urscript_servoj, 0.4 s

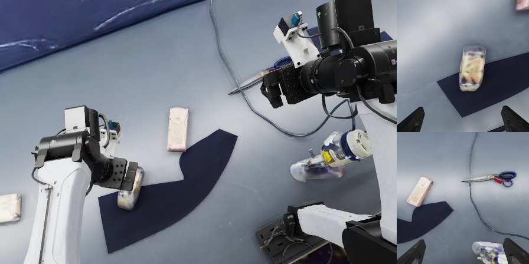R joints -13 76 99 -83 -7 -10, 277 -272 317, 51 0 -86, -1 -100 -1, 95. L joints -15 95 80 -71 1 18, 300 150 133, 5 -2 -100, -54 -84 -1, 95. Camera 66 25 801, 35 -16 -92, -42 -91 0
servoj([-0.2262, 1.3192, 1.7192, -1.4454, -0.1158, -0.1828]) # right
rq_move(0) # right
servoj([-0.2594, 1.6631, 1.3978, -1.2473, 0.0116, 0.3137]) # left
rq_move(0) # left

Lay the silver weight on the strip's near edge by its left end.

servoj([-0.2943, 1.7265, 1.4049, -1.2600, 0.0028, 0.3389]) # left
